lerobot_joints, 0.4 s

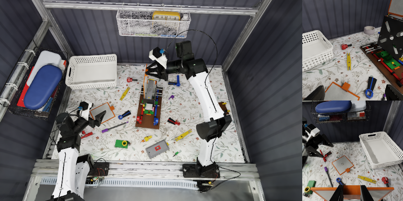R joints 21 115 133 -59 -57 -36, 391 -5 380, 8 93 -35, 100 -9 -2, 24. L joints 17 40 23 -6 44 17, 273 261 200, 83 -49 -25, -51 -86 1, 82. Camera -100 -15 981, 48 -1 -88, 2 -100 2
{"right_j1.pos": 20.5, "right_j2.pos": 114.8, "right_j3.pos": 132.5, "right_j4.pos": -58.9, "right_j5.pos": -57.1, "right_j6.pos": -35.9, "right_grip.pos": 26, "left_j1.pos": 16.8, "left_j2.pos": 39.6, "left_j3.pos": 23.2, "left_j4.pos": -6.3, "left_j5.pos": 44.5, "left_j6.pos": 17.0, "left_grip.pos": 89}

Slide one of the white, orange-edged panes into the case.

{"right_j1.pos": 20.6, "right_j2.pos": 113.4, "right_j3.pos": 128.5, "right_j4.pos": -55.5, "right_j5.pos": -56.8, "right_j6.pos": -35.7, "right_grip.pos": 0, "left_j1.pos": 16.8, "left_j2.pos": 39.6, "left_j3.pos": 23.2, "left_j4.pos": -6.3, "left_j5.pos": 44.5, "left_j6.pos": 17.0, "left_grip.pos": 89}
